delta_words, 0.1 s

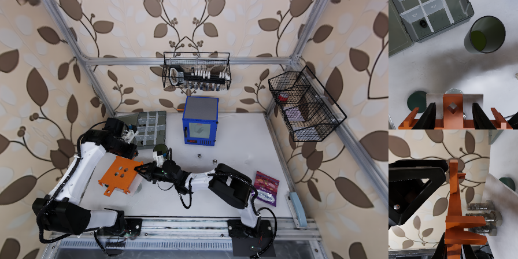R -271 708 334, -98 3 21, 2 100 -6, 14. L -312 690 414, 13 94 31, 95 -2 -31, 44. Camera 895, -1 78 63, 100 2 0

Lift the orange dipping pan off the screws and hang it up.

R right 1 up 8 away 2 tipaway 1 cw 1 tipleft 1 close 14 L left 1 up 21 near 6 tipaway 0 open 1
